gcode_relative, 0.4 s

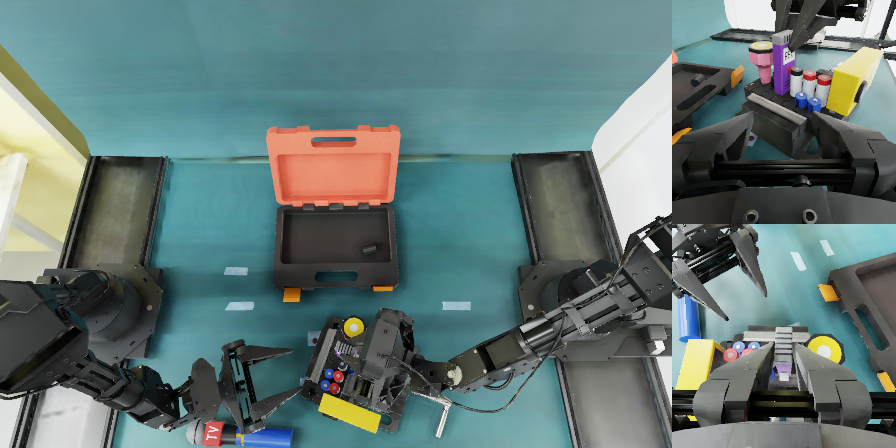R -94 -17 133, 27 73 -63, 94 -34 1, 16. L -121 87 86, 32 -94 -12, -95 -32 0, 61. Camera -202 -7 873, 42 1 -91, 0 -100 -2

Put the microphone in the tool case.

T1 G91 G1 X-1.0 Y5.3 Z12.0 A1.7 B0.0 C0.5 S28.8
T2 G91 G1 X0.0 Y0.0 Z0.0 A0.0 B0.0 C0.0 S61.9
